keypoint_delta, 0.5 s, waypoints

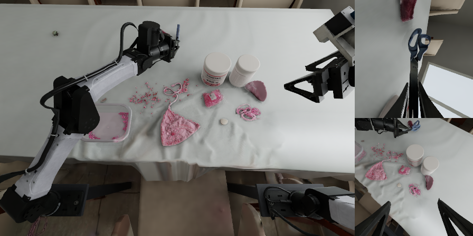R 300 294 225, -38 78 49, 80 1 60, 88. L -8 474 545, 59 38 71, 9 -91 40, 17. Camera 554, -1 93 37, 100 1 0

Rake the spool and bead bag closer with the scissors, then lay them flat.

R500500500496499497503500503 L499506501494517497496486511
